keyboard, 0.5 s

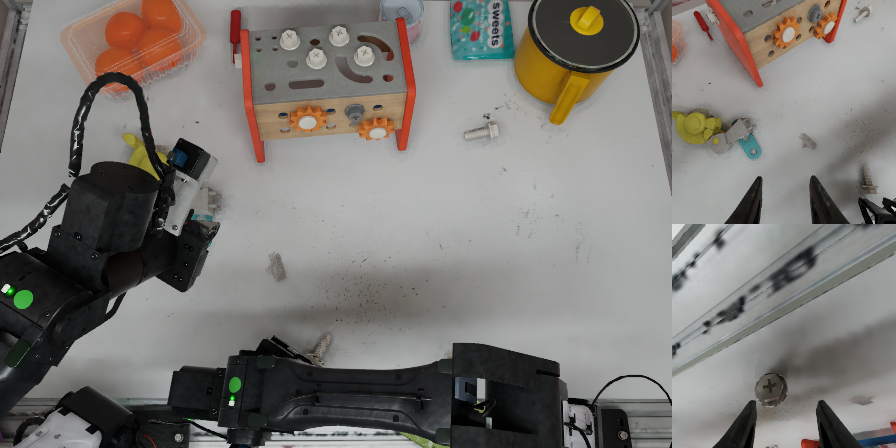R -45 828 80, 15 94 30, -84 -4 54, 43. L -156 648 226, 32 78 54, 86 -1 -50, 32. Camera 876, 1 94 33, 100 -1 0

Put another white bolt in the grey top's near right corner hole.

R> a1 f8 L> x1
